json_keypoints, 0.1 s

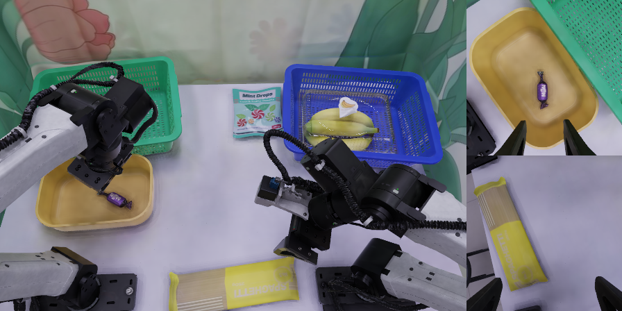R 86 -111 127, 5 53 -84, 95 -29 -12, 93. L 203 236 146, 18 32 -93, 87 -50 0, 39. Camera -128 -9 768, 50 -2 -87, -3 -100 0
{"right": {"points": [79.7, -175.1, 228.6, 32.6, -94.5, 134.4, 140.1, -127.6, 120.4]}, "left": {"points": [181.6, 198.1, 258.1, 228.7, 221.7, 146.3, 177.5, 251.2, 146.6]}}

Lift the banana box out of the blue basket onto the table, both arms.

{"right": {"points": [90.2, -199.2, 243.1, 42.1, -113.8, 153.5, 146.3, -153.8, 131.6]}, "left": {"points": [184.0, 188.7, 260.2, 232.6, 209.9, 148.4, 181.8, 241.9, 148.5]}}
